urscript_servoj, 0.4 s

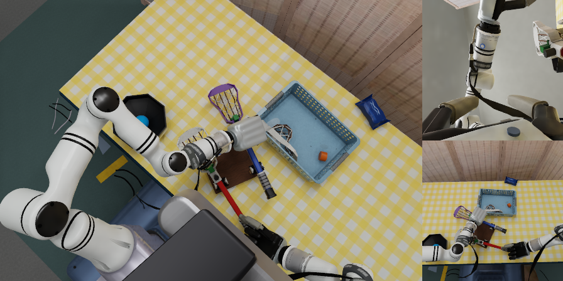R joints 71 -64 -17 -80 28 -61 38, 272 -83 199, 15 94 30, -14 32 -94, 33, tips -10 72 129, -9 129 136, -15 89 80, -33 88 75, -52 93 72. L joints -65 -90 -33 -101 2 60 94, 457 53 127, 2 2 -100, 90 -43 1, 43, tips -7 69 130, -5 134 138, 5 90 80, 22 91 75, 41 97 72. Camera 210 -18 1110, 17 16 -97, 67 -74 0
servoj([1.2393, -1.1233, -0.2960, -1.3938, 0.4858, -1.0600, 0.6578]) # right
rq_move(168) # right
set_thumb([-0.010, 0.072, 0.129]) # right
set_index([-0.009, 0.129, 0.136]) # right
set_middle([-0.015, 0.089, 0.080]) # right
set_ring([-0.033, 0.088, 0.075]) # right
set_little([-0.052, 0.093, 0.072]) # right
servoj([-1.1398, -1.5749, -0.5702, -1.7643, 0.0410, 1.0504, 1.6395]) # left
rq_move(141) # left
set_thumb([-0.007, 0.069, 0.130]) # left
set_index([-0.005, 0.134, 0.138]) # left
set_middle([0.005, 0.090, 0.080]) # left
set_ring([0.022, 0.091, 0.075]) # left
set_little([0.041, 0.097, 0.072]) # left

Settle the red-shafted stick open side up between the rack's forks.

servoj([1.0445, -1.0961, -0.2399, -1.6938, 0.6572, -0.8472, 0.5584]) # right
rq_move(147) # right
set_thumb([-0.010, 0.073, 0.129]) # right
set_index([-0.009, 0.128, 0.136]) # right
servoj([-1.1413, -1.5739, -0.5702, -1.7670, 0.0377, 1.0542, 1.6412]) # left
rq_move(123) # left
